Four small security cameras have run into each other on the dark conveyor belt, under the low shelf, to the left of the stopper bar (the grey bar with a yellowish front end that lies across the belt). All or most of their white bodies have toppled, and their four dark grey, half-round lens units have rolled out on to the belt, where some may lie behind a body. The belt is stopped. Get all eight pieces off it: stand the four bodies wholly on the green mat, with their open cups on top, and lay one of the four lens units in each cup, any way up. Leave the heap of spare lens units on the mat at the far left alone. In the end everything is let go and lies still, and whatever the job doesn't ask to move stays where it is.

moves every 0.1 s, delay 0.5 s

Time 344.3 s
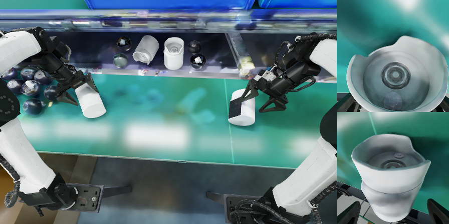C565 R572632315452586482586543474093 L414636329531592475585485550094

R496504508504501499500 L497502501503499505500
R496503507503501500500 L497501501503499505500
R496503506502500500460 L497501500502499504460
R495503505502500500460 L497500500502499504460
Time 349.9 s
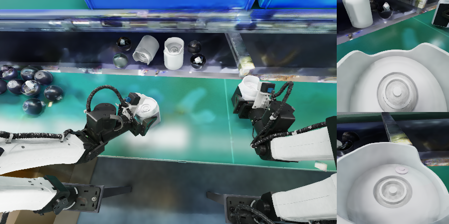C565 R574635330503537593600505495081 L477634314565545561571492430082

R512473515510503495490 L509474515512501494490
R511473515511503495490 L509474515512501494490
R511473515511503496490 L510474514512501494490
R509475513510502496490 L510475513511501494490
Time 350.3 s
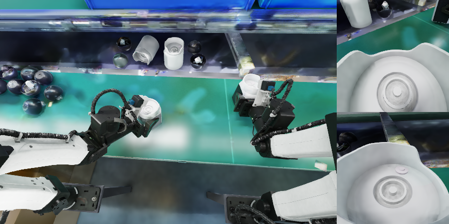C565 R576635331504537593600504494081 L479635314564546562572495430082

R506477509509501497490 L509476512510501494490
R503482506508501498490 L508478511508500495490
R501486504506500499490 L506482508506500496490
R500490503504500500490 L504489504503500497490
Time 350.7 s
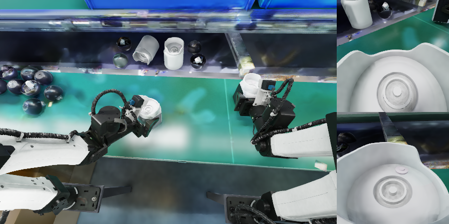C565 R577634332505537593600503493081 L479635314564545563572496430082

R499494501 L501496502
R499497501
R499498500
R499498500
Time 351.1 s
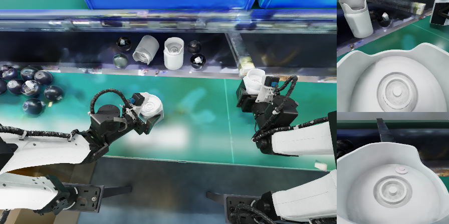C565 R579630335508531595600500491081 L481631316566538565571499429082

R499498500
hold
hold
hold
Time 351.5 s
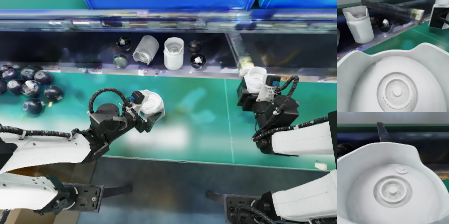C565 R579629335508529595600500491081 L482628317566535566571499429082

hold
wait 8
R502506502501500500490 L500505499501500499490
R504510505 L500510500
R505514508503500500490 L500513500502500498490
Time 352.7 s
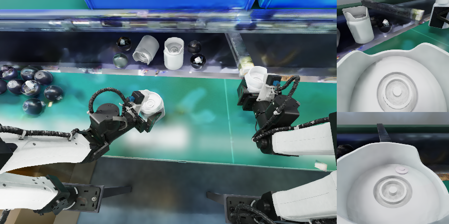C565 R579628335508528596600500491081 L482628317566535566571499429082

R507519509503500500490 L499511500504500497490
R507521507503500500490 L499507499505500496490
R506518507504499499490 L498506498505500496490
R504515505505499499490 L497507496504500496490
R502514503504499499490 L496509495503500497490
R500511500 L495507494
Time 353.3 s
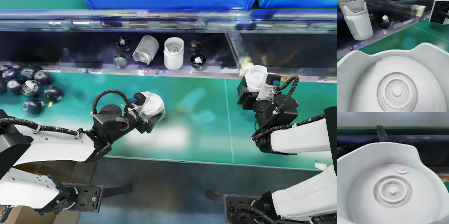C565 R580629337509527596600500491081 L482633318566536566571499429082

R500507500 L494507493
R500506500 L494507492
R500508499 L494507492
R499510498499498500514 L493507492499500501514
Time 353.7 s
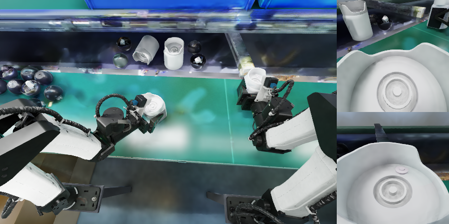C565 R582635339510525596599500490081 L483635319567532567571500429082

R499512497498498500514 L494507494498500501514
R499511497498499500512 L496507495498500502512
R499514496496499501500 L497509496497500502500
R499515496494500501500 L498509497497500502500
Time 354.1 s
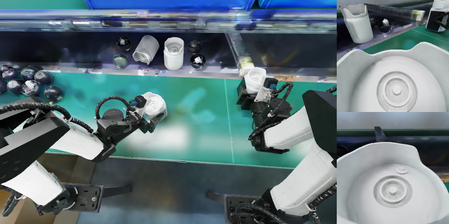C565 R582634340510521597599500490081 L483635319568529568571500429082

R500513496495500501500 L498508498497500502500
R499507490495500501500 L493501493
R499504483496500501500 L488496487
R498501477496500500500 L483489483
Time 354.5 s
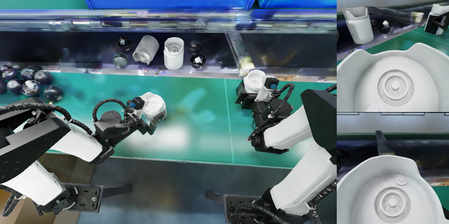C565 R582633340509518598600500491093 L482635318568527568571500429093

R498492476 L483480484
R498482479 L481477485
R498478479 L478479484
R494481476500499499500 L474478487498501502460
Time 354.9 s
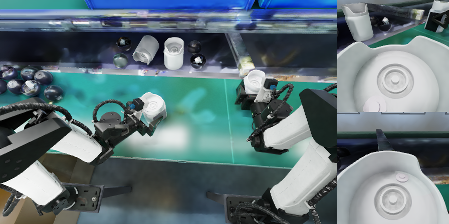C565 R582634340509519598600500491093 L482636317568529568571500429093

R489483474498499499500 L474477489497503503460
R481486476495497499500 L473479491496504505464
R475493478492497498500 L474487489494505508484
R471502478488496498500 L475492487492507510492
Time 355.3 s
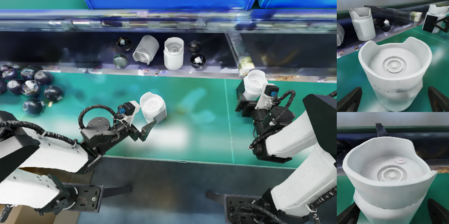C565 R581636332509524597600501491093 L475630311567528569572500430093

R472509477485498498500 L477490488492507509500
R475513476483499497500 L479482492493508508500
R476516476482500497500 L480476494495508507500
R477519477482500497500 L483479504496507506500
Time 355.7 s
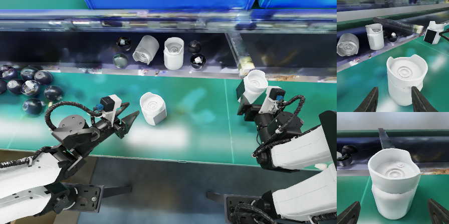C565 R578628325506522597600501493093 L465617310566523572574499433043

R477520480482500497500 L487482511497507505500
R478518489484500497500 L497491521498506503500
R478511499486500498500 L504494529500504502500
R481505511491501499500 L510498533503503501500
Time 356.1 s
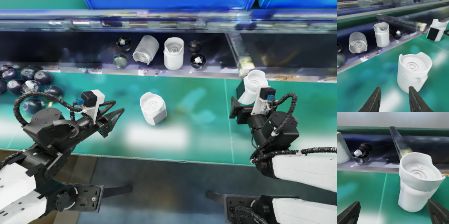C565 R566624322499527596600499502093 L455610310564529571574500433039

R483504517493501499500 L512493539508501500500
R486509520494501499500 L515484543512499499500
R488509522495500499500 L515483547514497498500
R489505525497499500500 L516484547514496498500
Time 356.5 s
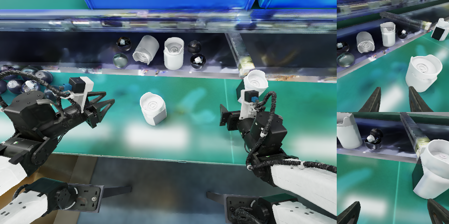C565 R556628318493541591600497509093 L449608316563535569574499433039

R488502528499499501500 L515486548513495497500
R488500529501498501500 L516487548512495497500
R488499530502497501500 L517487548512494496500
R487497531503497502500 L517489547511494496500
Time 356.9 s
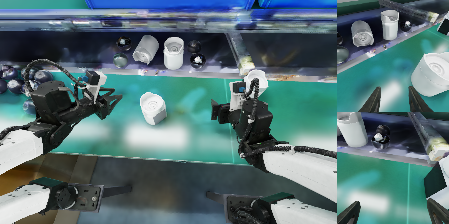C565 R549628323491545589599497512093 L451616324563540567574496433039

R486494533504496502500 L517492546511494496500
R487493534505496502500 L516493546510493497500
R489494534505496502500 L516495546510493497500
R490495534505496501500 L516496545509493497500
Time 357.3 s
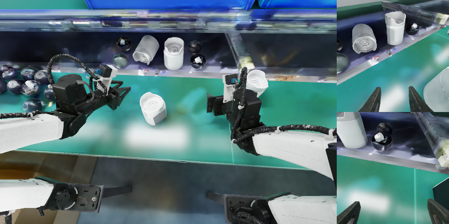C565 R546632333490548587599497513093 L457621338561537570576499435039

R490495533504496501500 L516498545508492497500
R490495533504496501500 L516500544507491497500
R490495531504496501500 L515500542506491497500
R493497522503497500500 L510496532506492497500
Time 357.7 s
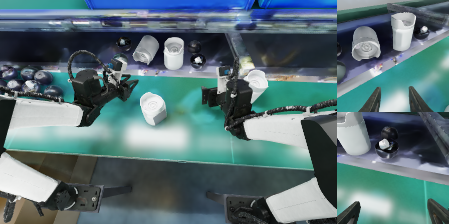C565 R542633343486546587599499517093 L462627349558534574579500439039

R493499520502497500500 L505496524504490497500
R494499520502498500500 L502496519503488498500
R494499522502498500500 L502497518502488498500
R496499514 L502494515503491498500
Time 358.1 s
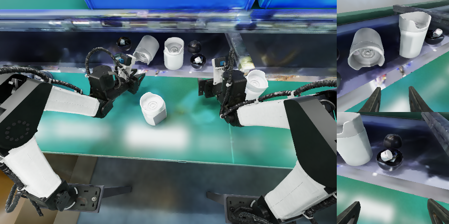C565 R539633354482543588598500520093 L467632361553531579583501444039

R497501511 L500493515503492498500
R498502509 L500493515502493498500
R497504511 L502492515502493499500
R498505510 L504493514502494499500
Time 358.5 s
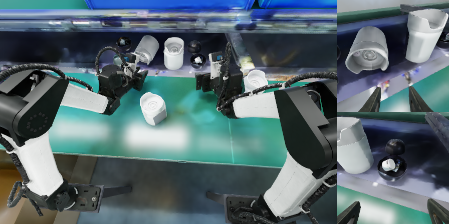C565 R537633360479542589598501522093 L468635366548530583587501450039

R498505509499499498500 L504496512501495499500
R498506509 L503500511500495500500
R498506508 L502501510499495500500
R499506505 L502499509500496500500
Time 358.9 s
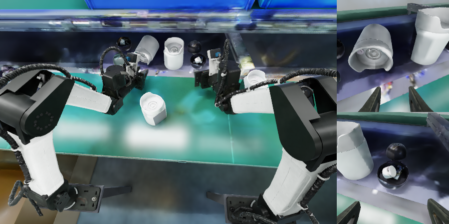C565 R536633364478540589597501523093 L468636369541530586590500457039

R500505502 L503498508
R500505500 L503499506
R500505500 L503498506
R500505500 L503498506
